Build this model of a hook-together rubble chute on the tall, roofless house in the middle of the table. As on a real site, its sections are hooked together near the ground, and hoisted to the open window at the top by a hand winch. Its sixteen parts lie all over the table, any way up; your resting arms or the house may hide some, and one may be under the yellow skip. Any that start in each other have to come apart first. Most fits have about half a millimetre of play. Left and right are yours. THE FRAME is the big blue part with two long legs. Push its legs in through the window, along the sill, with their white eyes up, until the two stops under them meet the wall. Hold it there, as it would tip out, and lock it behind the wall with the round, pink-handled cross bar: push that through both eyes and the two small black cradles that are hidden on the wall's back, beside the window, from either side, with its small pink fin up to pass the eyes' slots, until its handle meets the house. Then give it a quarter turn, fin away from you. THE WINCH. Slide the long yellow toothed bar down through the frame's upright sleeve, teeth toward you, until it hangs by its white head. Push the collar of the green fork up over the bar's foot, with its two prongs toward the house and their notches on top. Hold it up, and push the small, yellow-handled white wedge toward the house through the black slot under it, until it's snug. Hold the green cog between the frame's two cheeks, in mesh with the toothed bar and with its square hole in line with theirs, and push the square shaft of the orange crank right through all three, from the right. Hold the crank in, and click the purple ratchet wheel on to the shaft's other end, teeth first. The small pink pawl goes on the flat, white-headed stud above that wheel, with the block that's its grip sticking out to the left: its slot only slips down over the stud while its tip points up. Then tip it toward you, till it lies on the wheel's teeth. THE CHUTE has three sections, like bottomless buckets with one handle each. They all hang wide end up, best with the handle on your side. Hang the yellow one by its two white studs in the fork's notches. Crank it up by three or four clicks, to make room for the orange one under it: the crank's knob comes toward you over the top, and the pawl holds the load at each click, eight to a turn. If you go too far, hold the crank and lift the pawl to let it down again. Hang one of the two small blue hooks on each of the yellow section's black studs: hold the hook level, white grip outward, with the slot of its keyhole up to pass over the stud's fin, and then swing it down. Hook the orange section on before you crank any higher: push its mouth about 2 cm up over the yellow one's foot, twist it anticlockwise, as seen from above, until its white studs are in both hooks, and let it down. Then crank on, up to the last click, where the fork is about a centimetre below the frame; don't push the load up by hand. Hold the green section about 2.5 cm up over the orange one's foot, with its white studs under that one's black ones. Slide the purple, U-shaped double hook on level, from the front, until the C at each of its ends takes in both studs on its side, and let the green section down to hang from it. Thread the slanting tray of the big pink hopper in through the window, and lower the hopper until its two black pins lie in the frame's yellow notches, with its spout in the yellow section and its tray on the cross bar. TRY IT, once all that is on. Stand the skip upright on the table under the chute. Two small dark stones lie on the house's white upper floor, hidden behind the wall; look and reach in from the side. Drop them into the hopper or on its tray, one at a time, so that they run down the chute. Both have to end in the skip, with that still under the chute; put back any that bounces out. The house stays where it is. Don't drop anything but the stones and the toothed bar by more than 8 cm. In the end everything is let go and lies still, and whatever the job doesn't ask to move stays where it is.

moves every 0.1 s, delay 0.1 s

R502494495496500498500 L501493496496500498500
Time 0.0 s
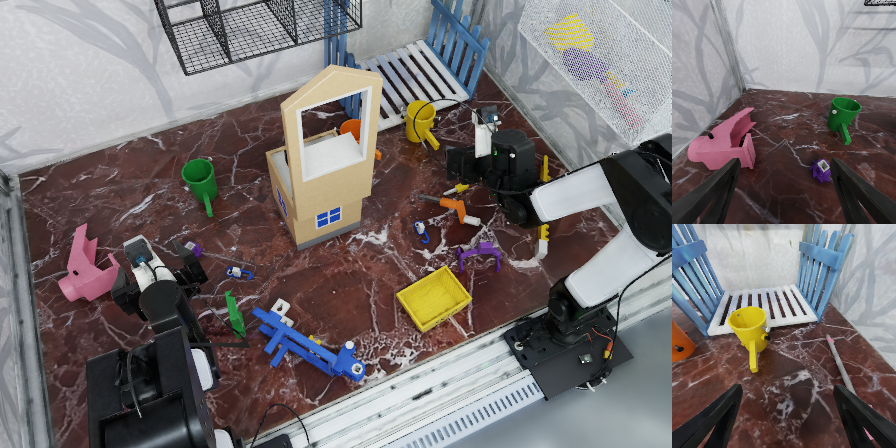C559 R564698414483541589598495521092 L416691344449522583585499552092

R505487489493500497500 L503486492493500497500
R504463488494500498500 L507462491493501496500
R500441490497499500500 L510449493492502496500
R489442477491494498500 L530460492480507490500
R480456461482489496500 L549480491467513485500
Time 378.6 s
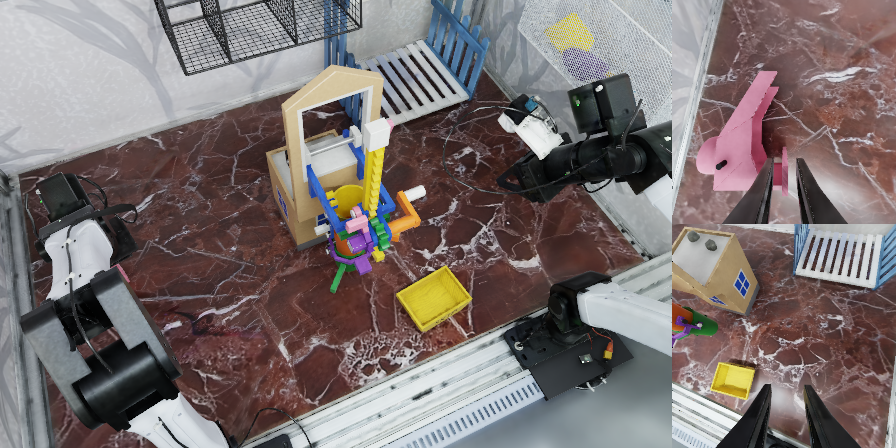C559 R565665368456579542574505567034 L393699351472590535580502560024

L502502497499500500479
L502500499500500500481
L502500499500500500494
L502500499500500500495
L502500499500500500495
L502500499500500500495
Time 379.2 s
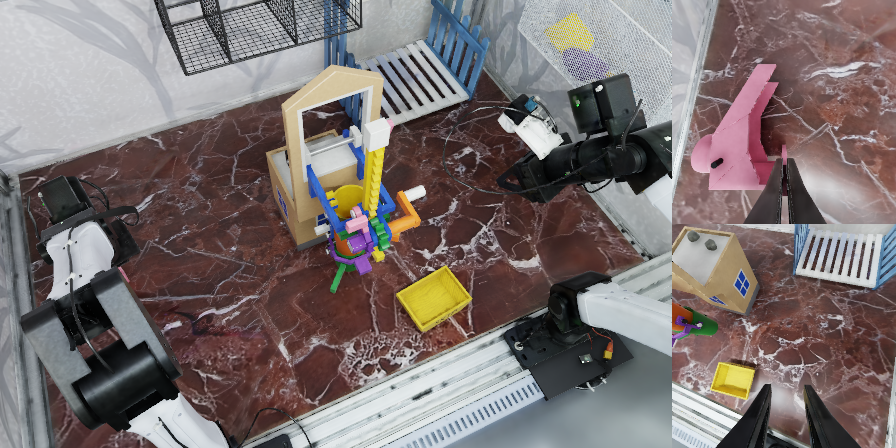C559 R565665368456580542574505567034 L394701350473590534580502560005

L503494496498500499495
L504487493497499498495
L503478496498499498495
L500469500500500500495
L498471503
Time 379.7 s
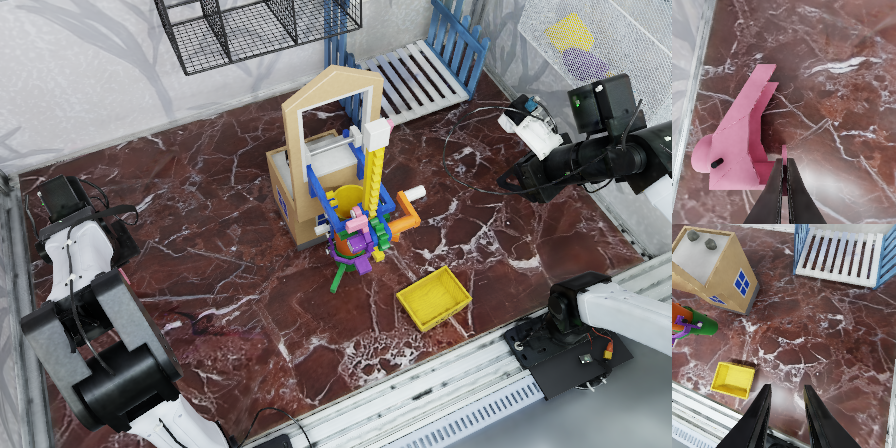C559 R565665368456580542574505567034 L395700348474591531580502560006

L497474505503500502495
L497478505504500502495
L496480506504500502495
L495479507505500503495
L495479508505500503495
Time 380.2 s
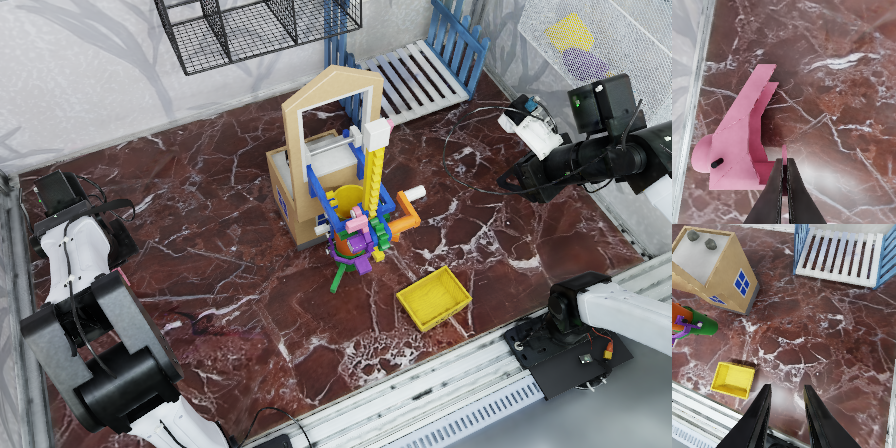C559 R565665368456580542574505567034 L395698348475592530580502560006

L495481508505500503495
L497487506503500502495
L499495502
hold
L500503499
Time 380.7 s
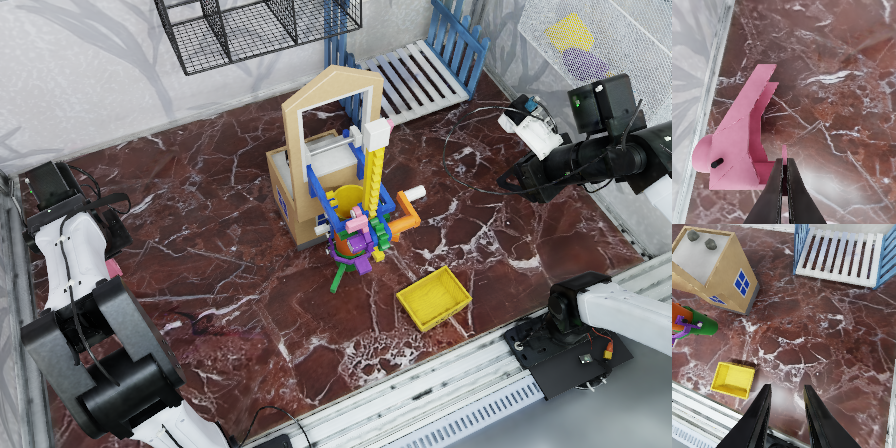C559 R565665368456580542574505567034 L394692350473590534580502560006

L500503500
L500502500
L500502500
L500502500
L500502500
L500502500
hold
L500502500
L514490506506501494495
L528478512512501488495
L539458518519502484495
L546440521525503482495
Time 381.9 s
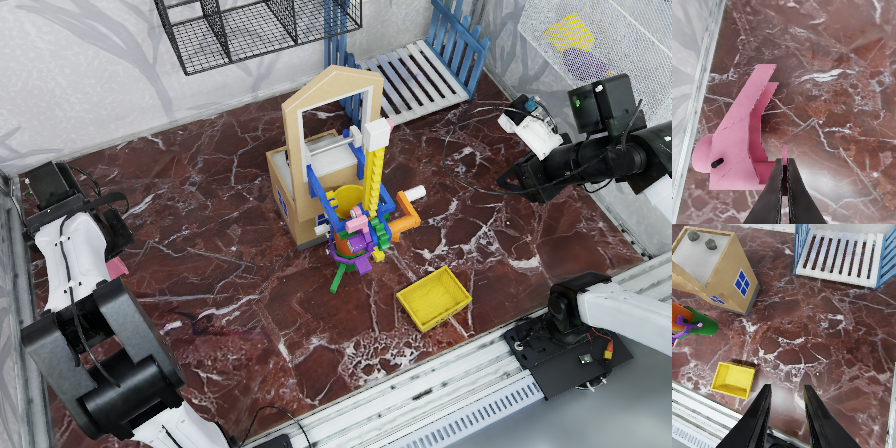C559 R565665368456580542574505567034 L397691350478590537580495560006

L549428522528504482495
L550426521528505481495
L551429517526506481495
L553432514525508480495
L554432508524509480495
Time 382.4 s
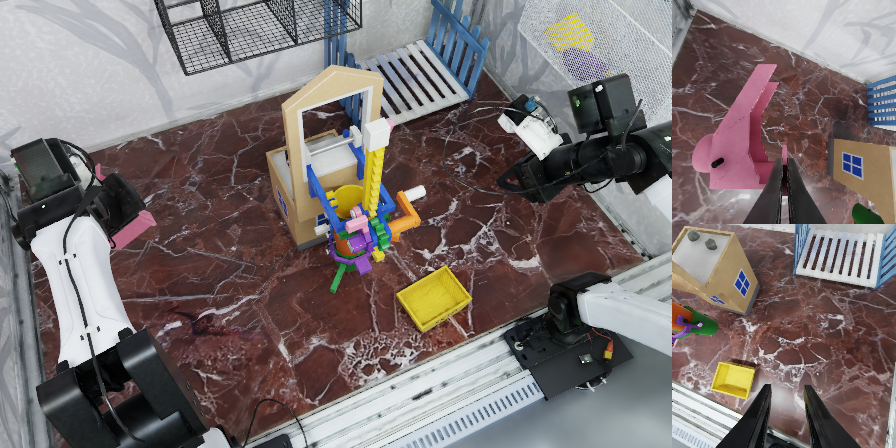C559 R565665368456580542574505567034 L413666357496576565578462549006

L555430504523510480495
L555428499522512480495
L556428495521513480495
L557431488520515481495
L558434483518516481495
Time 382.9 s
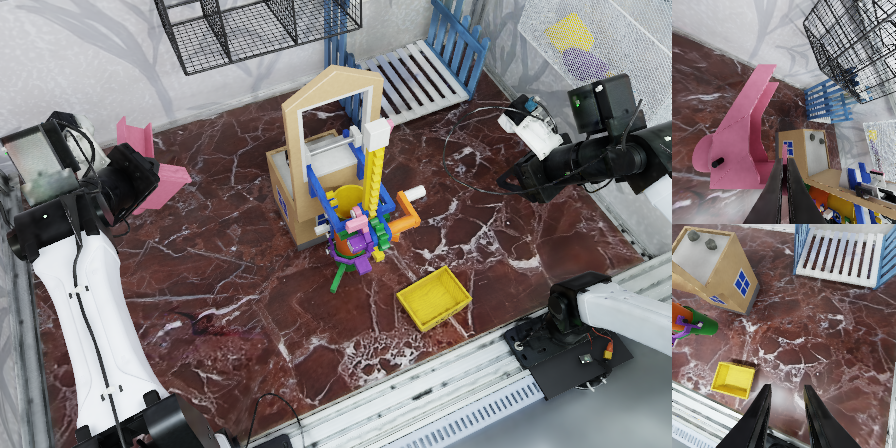C559 R565665368456580542574505567034 L431642357519555582571435527006

L558435478517518482495
L557435474516519482495
L556437468515520483495
L556440464514521484495
L554445460513521485495
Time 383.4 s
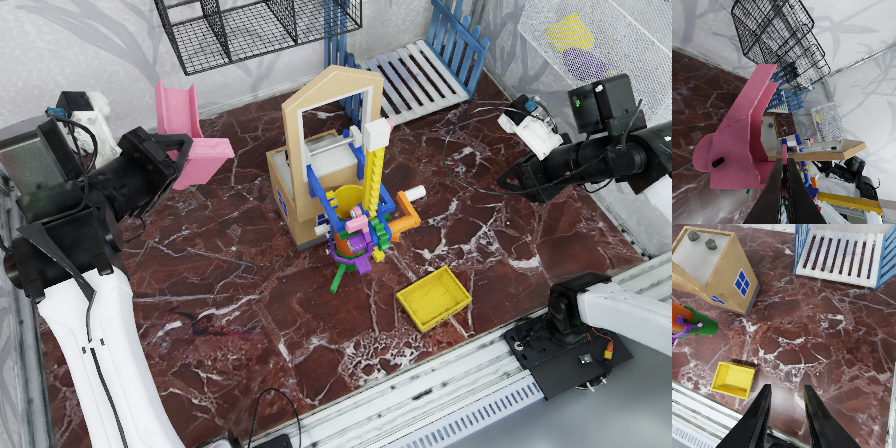C559 R565665368456580542574505567034 L450620349543533584559419502006

L552448459511521487495
L547454460510521488495
L542459462509520490495
L538470463505520489495
L537476464502519489495
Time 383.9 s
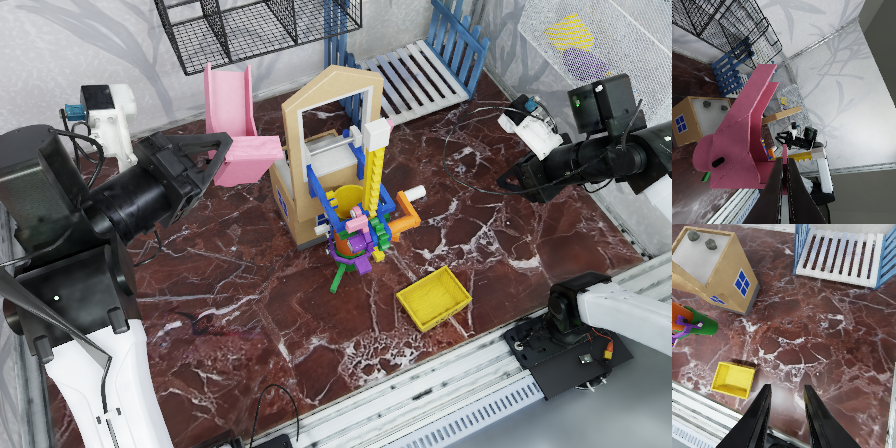C559 R565665368456580542574505567034 L467604334564516575544412482006

L533486470497519488495
L530495475493519487495
L524505483489518487495
L520512489486517487495
L517516492485516488495
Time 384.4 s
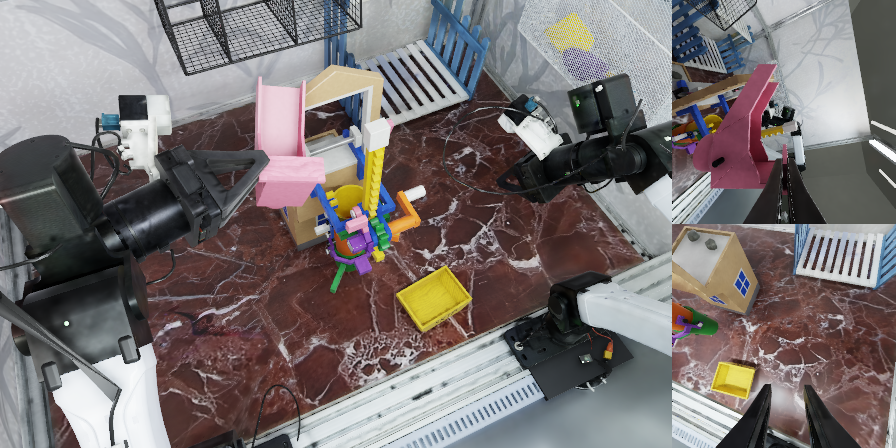C559 R565665368456580542574505567034 L478600325579510561526405481006

L515518493484515488495
L511521497482513488495
L509521499481511488495
L505520503480510488495
L504520505480509489495
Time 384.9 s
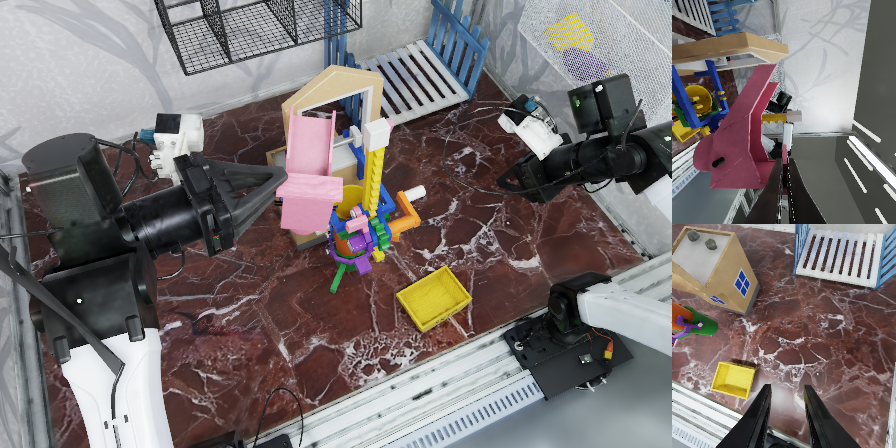C559 R565665368456580542574505567034 L482606324587509548512401497006

L501518509483507490495
L501515512485505492495
L507515512490505494495
L513516513494505495495
L511513509498504497495
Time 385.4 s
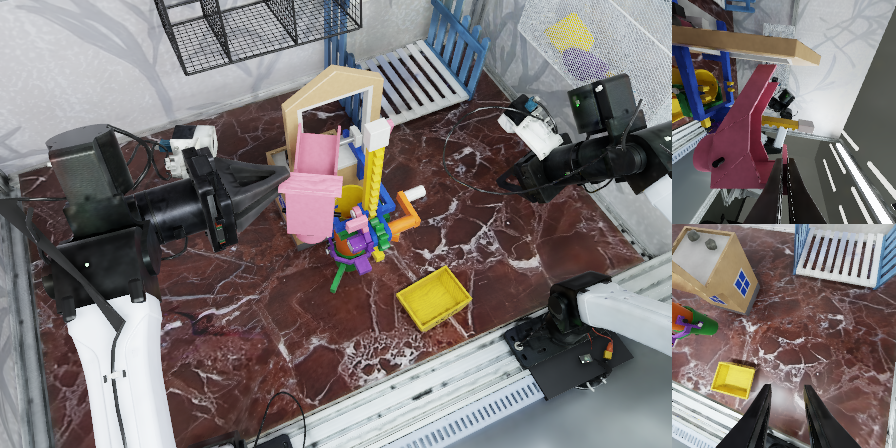C559 R565665368456580542574505567034 L483613329590510542503401516006

L505506507
L501497503503501500495
L501498501503501500495
hold
hold
